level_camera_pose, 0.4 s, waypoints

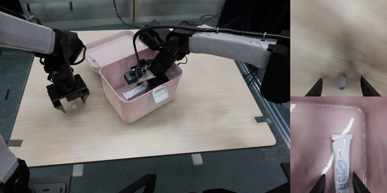R 15 543 460, -44 90 -4, -52 -21 83, 41. L -211 549 385, 0 100 -1, 83 1 56, 62. Camera 566, 3 79 61, 100 -4 0
R504636365456590496448479583041 L447637346500600499583501556062

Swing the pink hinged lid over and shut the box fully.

R501627365448585495451475583042 L447627346500600498583501556062
